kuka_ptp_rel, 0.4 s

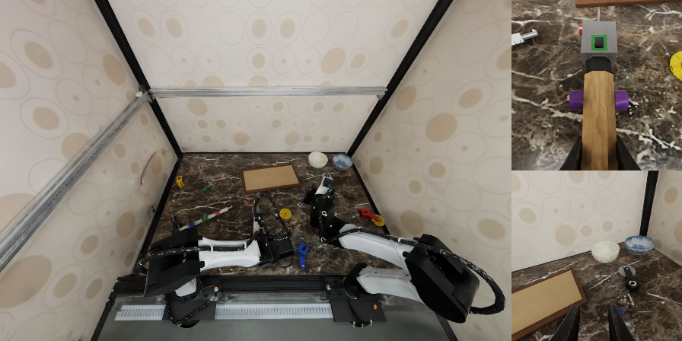R joints 36 77 28 34 50 19, 351 -210 189, 95 -27 -18, -29 -95 -13, 25. L joints -75 96 52 -39 -41 -77, 185 50 70, 65 8 -75, 10 -99 -1, 28. Camera -55 64 799, 63 -1 -77, -1 -100 0

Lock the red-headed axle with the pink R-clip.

R: GRIP(24.9)
L: PTP_REL {A1 0.15, A2 0.17, A3 -0.28, A4 0.63, A5 0.00, A6 0.15}
L: GRIP(0.0)
